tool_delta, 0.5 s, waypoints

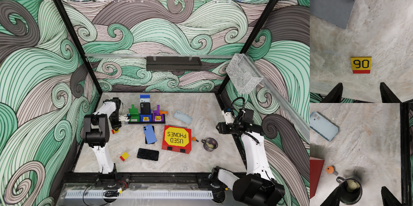R 427 702 385, -3 85 52, 100 0 5, 60. L -286 836 459, -18 98 -10, 47 -1 -88, 58. Camera 894, 1 77 64, 100 -1 0

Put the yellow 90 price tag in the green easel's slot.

R500500500500500500501 L502499531500500500499
